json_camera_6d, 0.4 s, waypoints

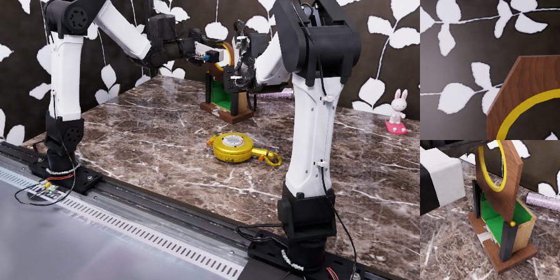R 72 -168 1011, -18 -17 97, 98 -11 17, 30. L 27 -293 1131, 88 -24 41, -2 85 52, 11. Camera 527, -1 -88 -48
{"right": {"position": [0.072, -0.168, 1.011], "rotation": [-0.077, -0.979, -0.191, 0.980, -0.109, 0.166], "gripper": 0.030}, "left": {"position": [0.027, -0.293, 1.131], "rotation": [0.475, 0.468, -0.745, -0.018, 0.852, 0.524], "gripper": 0.011}}

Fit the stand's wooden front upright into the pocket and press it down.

{"right": {"position": [0.072, -0.168, 1.011], "rotation": [-0.077, -0.979, -0.189, 0.980, -0.109, 0.166], "gripper": 0.030}, "left": {"position": [0.027, -0.289, 1.137], "rotation": [0.474, 0.443, -0.761, -0.024, 0.870, 0.492], "gripper": 0.000}}
